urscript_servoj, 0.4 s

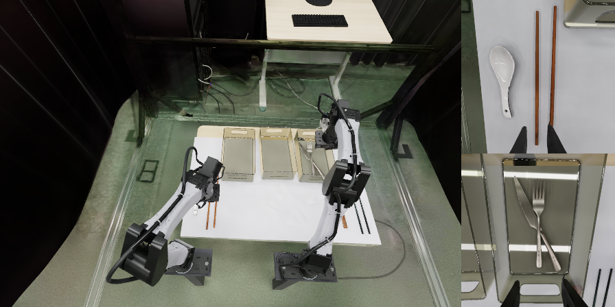R joints -12 126 124 -78 -1 -10, 458 -317 148, 19 0 -98, -1 -100 0, 39. L joints -23 71 51 -56 -6 -21, 232 154 109, 27 0 -96, -1 -100 -1, 17. Camera -154 48 981, 56 2 -83, 4 -100 0
servoj([-0.2023, 2.1983, 2.1674, -1.3605, -0.0232, -0.1778]) # right
rq_move(148) # right
servoj([-0.3954, 1.2376, 0.8852, -0.9708, -0.1014, -0.3670]) # left
rq_move(207) # left

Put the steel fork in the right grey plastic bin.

halt
